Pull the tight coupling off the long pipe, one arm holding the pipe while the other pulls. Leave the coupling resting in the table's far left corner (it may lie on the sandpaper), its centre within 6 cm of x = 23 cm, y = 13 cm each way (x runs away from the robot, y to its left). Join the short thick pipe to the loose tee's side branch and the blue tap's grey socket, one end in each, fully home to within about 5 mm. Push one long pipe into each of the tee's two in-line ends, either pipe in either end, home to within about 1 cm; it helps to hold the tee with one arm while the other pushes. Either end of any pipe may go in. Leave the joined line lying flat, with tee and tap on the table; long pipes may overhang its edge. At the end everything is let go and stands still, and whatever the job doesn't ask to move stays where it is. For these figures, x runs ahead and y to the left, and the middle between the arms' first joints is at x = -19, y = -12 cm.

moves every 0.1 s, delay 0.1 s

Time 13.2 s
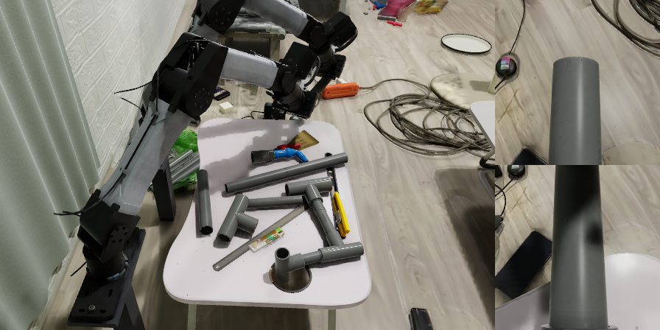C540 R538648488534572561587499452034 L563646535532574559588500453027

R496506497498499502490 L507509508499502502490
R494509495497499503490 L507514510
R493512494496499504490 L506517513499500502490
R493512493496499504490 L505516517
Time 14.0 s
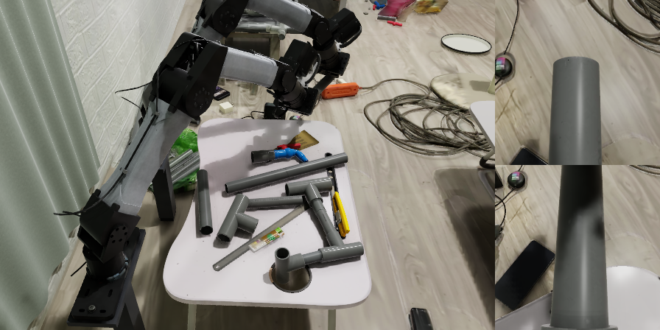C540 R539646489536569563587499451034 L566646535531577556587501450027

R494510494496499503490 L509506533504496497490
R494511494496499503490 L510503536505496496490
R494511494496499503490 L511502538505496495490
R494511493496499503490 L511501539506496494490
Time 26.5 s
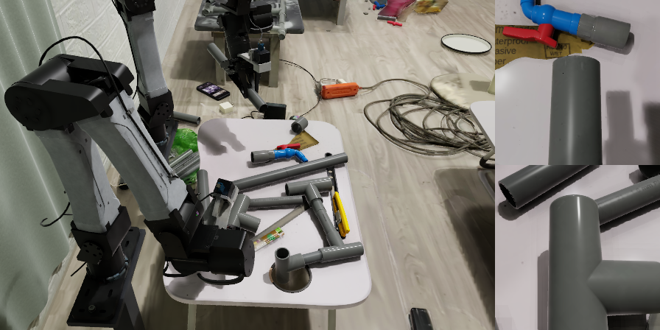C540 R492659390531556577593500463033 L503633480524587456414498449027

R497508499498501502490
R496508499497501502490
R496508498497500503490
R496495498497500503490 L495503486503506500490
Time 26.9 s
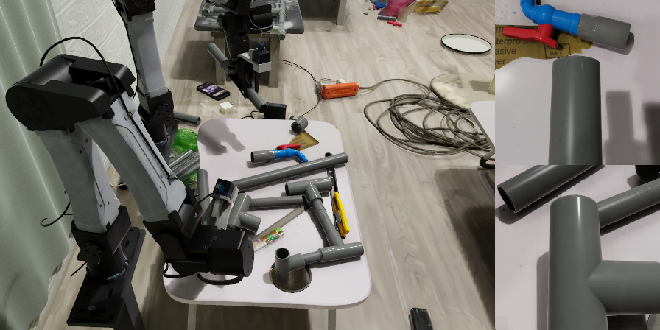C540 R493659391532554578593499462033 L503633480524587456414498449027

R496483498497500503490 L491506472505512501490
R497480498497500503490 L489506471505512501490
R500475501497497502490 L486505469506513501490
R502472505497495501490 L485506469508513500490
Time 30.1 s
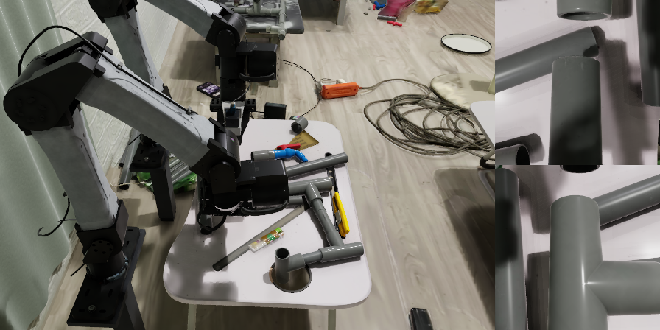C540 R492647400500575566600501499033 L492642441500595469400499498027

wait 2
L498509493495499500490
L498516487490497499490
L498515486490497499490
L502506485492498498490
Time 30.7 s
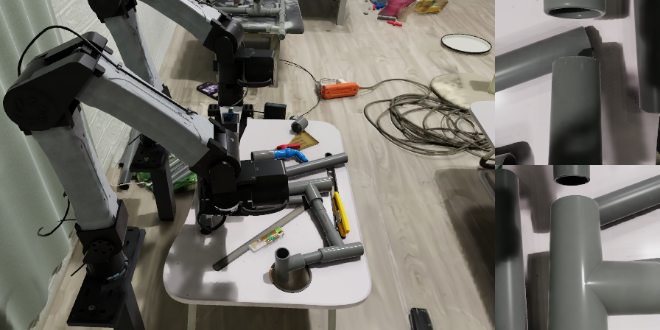C540 R492647400500575566600501499033 L490647440499594467400498497027

L506498485494499497490
L504497484495500498490
L502498484496500500490
L502498485496500500490
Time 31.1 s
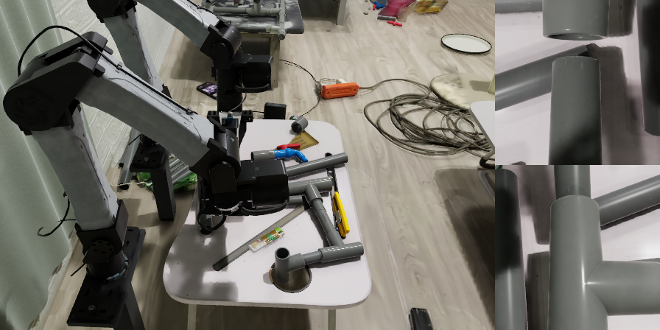C540 R492647400500575566600501499033 L491648437501593464400500496027

L502499485495500500490
L503498487494500501490
L502498488494500501490
L501496489494500501490
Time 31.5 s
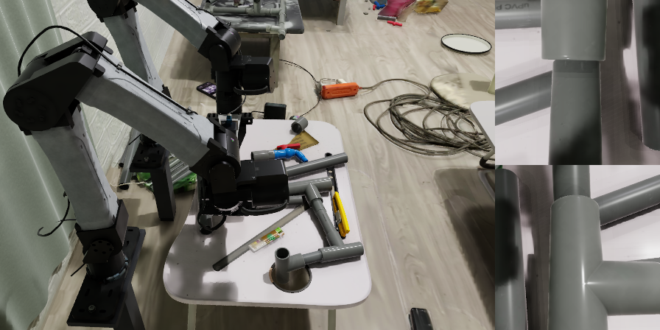C540 R492647400500575566600501499033 L491648435502593463400500496027

L501494488494501501490
L501492488494501501490
L501489487494501501490
L502487486494502501490
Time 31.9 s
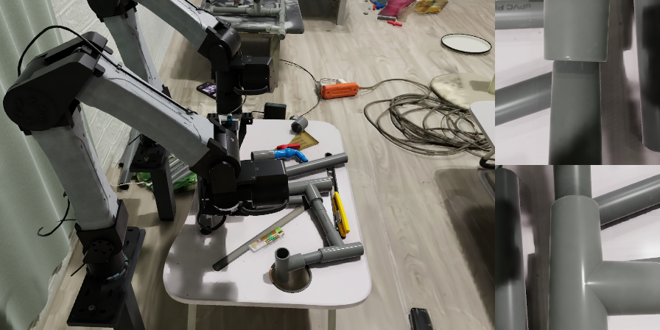C540 R492647400500575566600501499033 L491648435502593463400500496027

L503485485493502500490
L504486485493502500490
L503488486493502500490
L503489486493502500490
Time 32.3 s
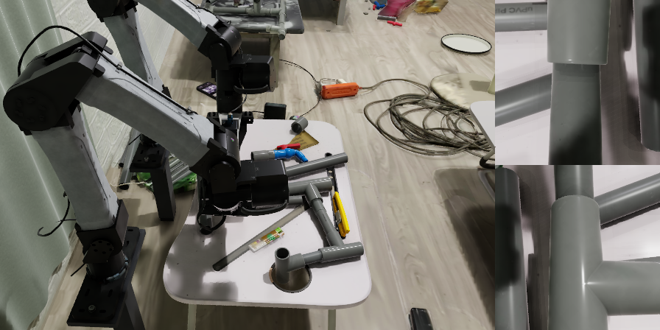C540 R492647400500575566600501499033 L491646434502593464400500495027

L503490487493502500490
L503490487493502500490
L503490487493502500490
L502492488493502500490
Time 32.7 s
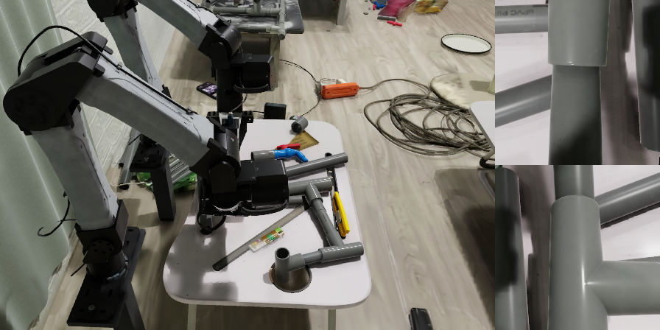C540 R492647400500575566600501499033 L491646434501593463400500496027

L501494489494502500490
L501495489494502500490
L501495490494502500490
L501495490494501500490
L500495490494501500490
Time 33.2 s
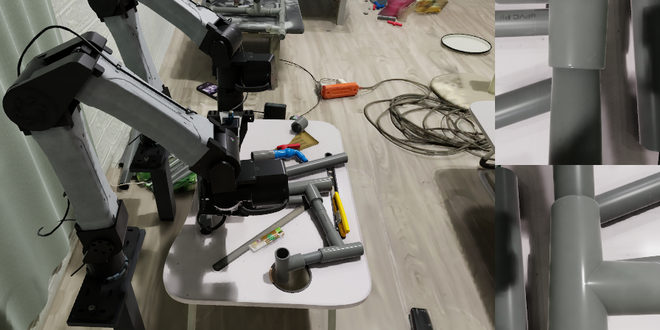C540 R492647400500575566600501499033 L492645434501593463400499496027

L500496491494501500490
L500496491495501500490
L500496491495501500490
L501496491495501500490
L501496491495501500490
L501496491495501500490
L500496492495501499490
L500495492495501499490
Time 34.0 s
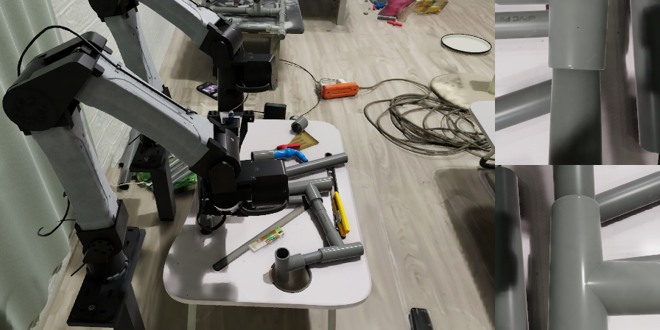C540 R492647400500576566600501498033 L492645433501593463400499496027

L500496492495501499490
L500496492495501499490
L500496492495501499490
L501498490489502499490
L502499489483503498490
L502501488479503498490
R498502501 L501503487476503498490
R498502501 L501504487476503498490
R498502502 L500504486476504497490
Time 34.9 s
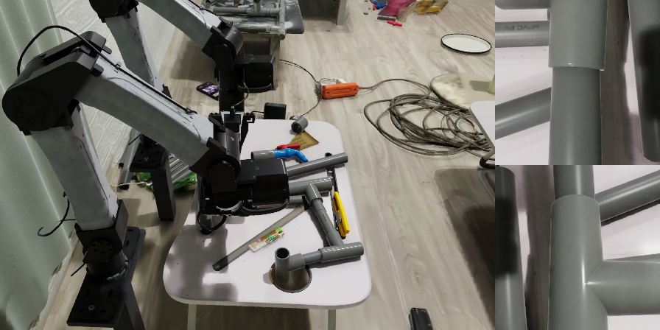C540 R492647399501576565600501498033 L492647433501587451400498495027

R497501503 L500503486476504497490
R497501503 L499502487476504497490
R496500504 L498502488476503497490
R496500504502498501490 L497503489478502498490
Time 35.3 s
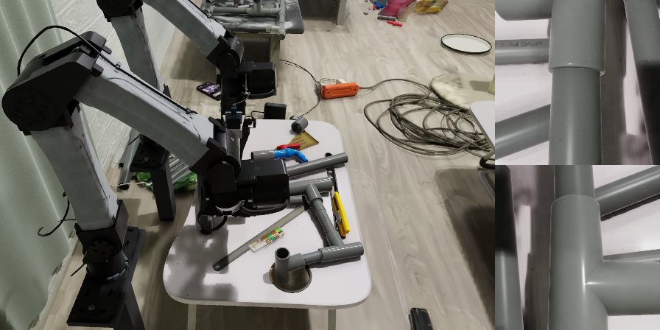C540 R493647399502576565600500498033 L493649431501577436400499497027

R496502502 L496505493483501499490
R497503500 L496506496488500501490
R497503500 L495503495492498501490
R497502500 L494500494496496502490
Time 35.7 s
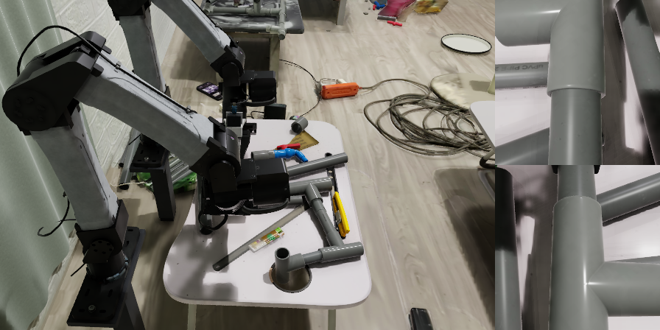C540 R493647400502576566600499499033 L493651429501567426400499498027

R496502501 L493498492499496501490
R496501502 L493495491501497501490
R496501503502500503490 L495494490501500501490
R497500503502501503490 L496494488500502501490
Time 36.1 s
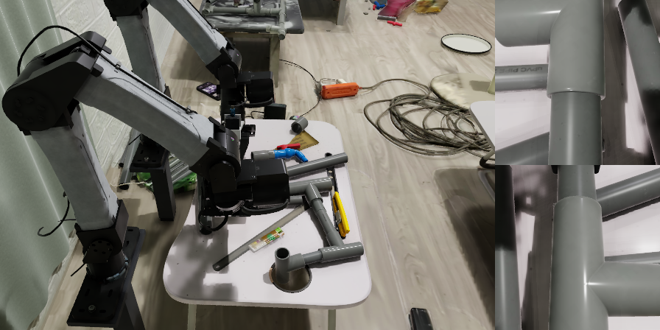C540 R493647399501576565600498500033 L493651428503569427400501497027

R498500503502501502490 L498495489498503501490
R499500503 L501495488497504500490
R500500503 L501496489494503500490
R500500503 L501497489493502500490
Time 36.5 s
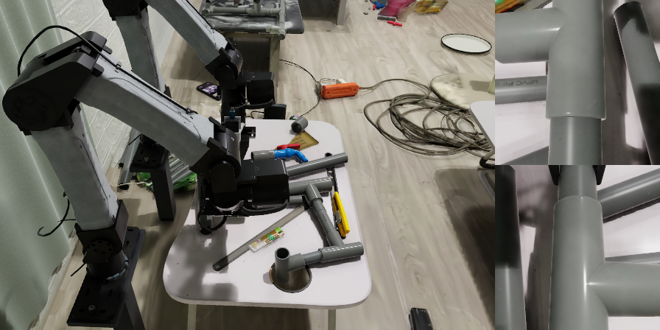C540 R492647399501576564600500499033 L493651425500569428400500499027

R499500503 L499497489493499500490
R499499504 L498497489493498500490
R498499504 L496496490494496501490
R498498505503499501490 L494495493495495501490
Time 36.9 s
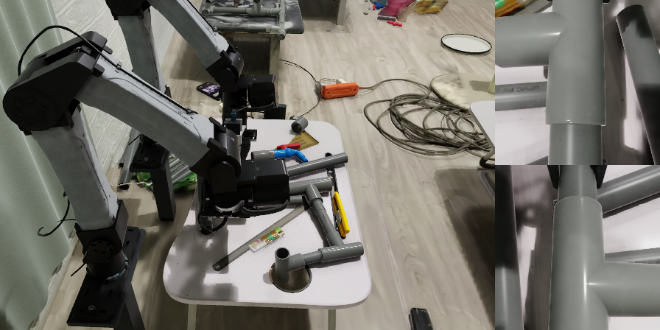C540 R493648398501577563600499499033 L493652424501568427400500499027

R498497506504500501490 L494493494497496501490
R498497506504500501490 L495492495499497501490
R499497506504501502490 L498491496499499501490
R499497506504501502490 L499491498499500500490
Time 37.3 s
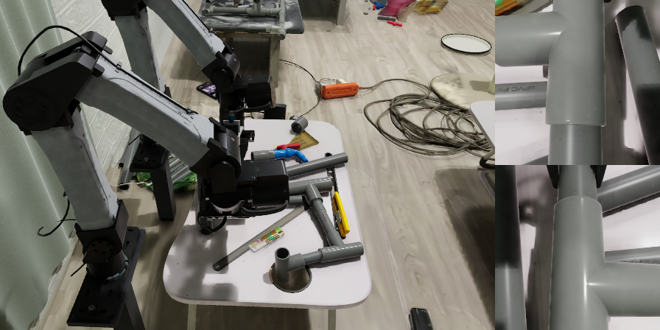C540 R492648398500578563600500500033 L492652424502569428400499497027

R499497506504501502490 L500491498
R500497506504501501490 L501491498
R501497506504501501490 L501492498
R501497506504501501490 L501492497
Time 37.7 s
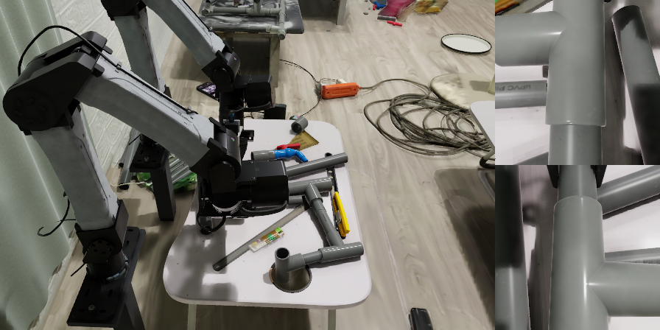C540 R492648398499578563600501500033 L491652424501569428400498497027

R501497506504501501490 L501492497
R501497506504501501490 L501492497
R501497506504501501490 L502492497
R501497506504501501490 L502492497
R501497506504501501490 L501492497
R501497506504501501490 L502492497
R501497506504501501490 L501492497
R501497506504501501490 L502492497
R501497506504501501490 L501492497
R500499503502500500490 L501496499499500499490
R500500500500500500490 L500500500500500500490
L500500500500500500530
L500499500500500500530
L500500501501500500525
R503501497 L500511511507497501500
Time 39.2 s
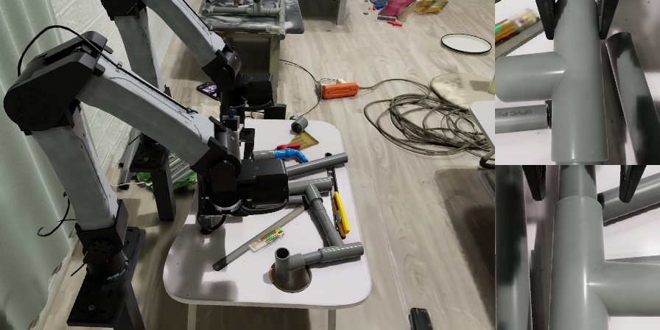C540 R491648400498577564600501502033 L492648420499563422400499501055

R503501495 L499517515511496502500
R503501495 L499519517512495502500
R502500496503501500490 L499512517512495501500
R501499497507501500490 L499504516512496501500
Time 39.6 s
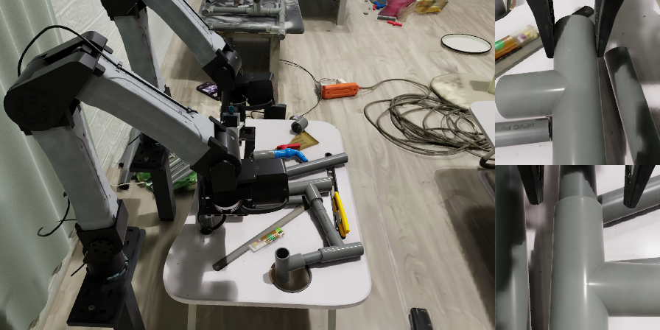C540 R491648400499576565600500502033 L492646419498561421400499501055

R500498498511500500490 L499490515512496501500
R498496501513499500490 L501478514511496500500
R497496503511498500490 L500470513512496500500
R496497504507498500490 L494468512513496501500
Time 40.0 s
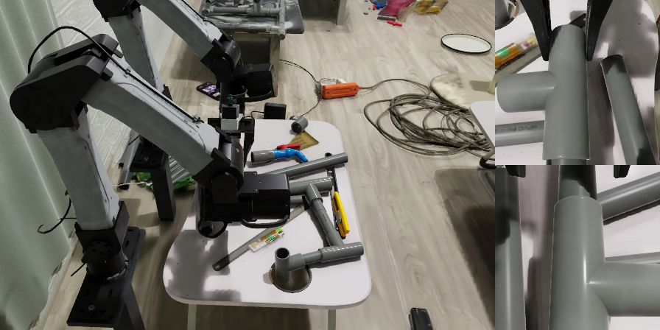C540 R493648398500571571600501499033 L492639420499562421400500501055

R496497504504498500490 L491481513513496503500
R504498501503499501490 L484493511517494504500
R513498498 L478502509521493505500
R522496496 L475508506526491504500
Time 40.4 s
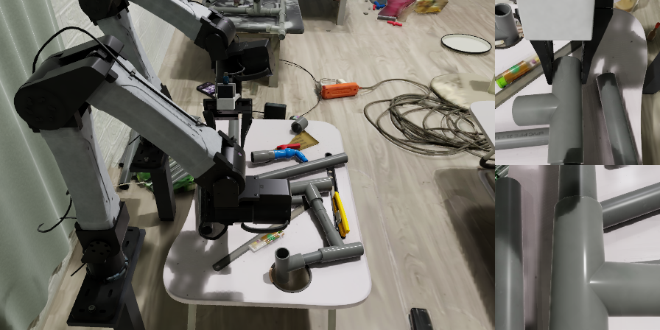C540 R493647399499568573600501501033 L489629419500565424400501500055

R528492495 L479512507528489502500
R527491496503500499490 L487519507529487501500
R524493496 L495524508528485501500
R523494496 L502527507527485499500
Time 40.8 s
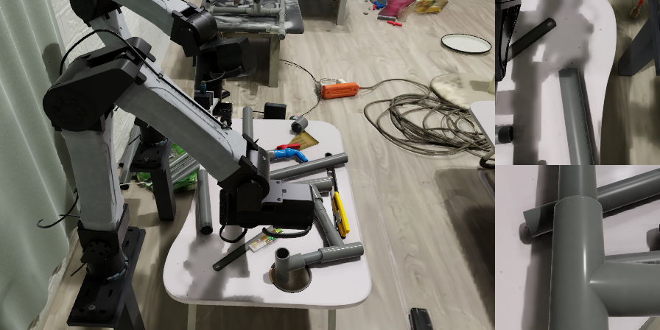C540 R502647397500567574600500500033 L478629415496577436400496501055

R523493496 L507527505525486497500
R515493497 L513522507520487496500
R512494498 L517519507518488494500
R510495498502499502490 L518515505516489493500
